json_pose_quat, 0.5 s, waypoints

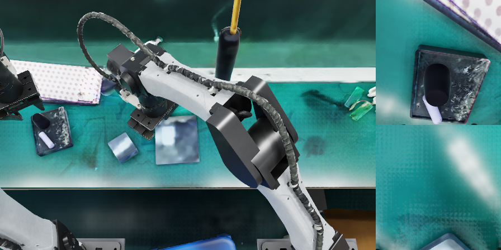R 314 80 15, 0 -1 -100, 81 -59 0, 85. L 308 364 93, -2 0 -100, 49 -87 -1, 49. Camera 3 -2 720, 40 1 -92, 0 -100 -1
{"right": {"position": [0.314, 0.080, 0.015], "rotation": [0.002, 0.891, 0.453, -0.004], "gripper": 0.085}, "left": {"position": [0.308, 0.364, 0.093], "rotation": [0.001, -0.967, -0.253, 0.010], "gripper": 0.049}}

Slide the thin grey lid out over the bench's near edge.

{"right": {"position": [0.311, 0.077, 0.007], "rotation": [0.006, 0.892, 0.451, -0.008], "gripper": 0.084}, "left": {"position": [0.309, 0.363, 0.092], "rotation": [0.000, -0.968, -0.252, 0.007], "gripper": 0.048}}
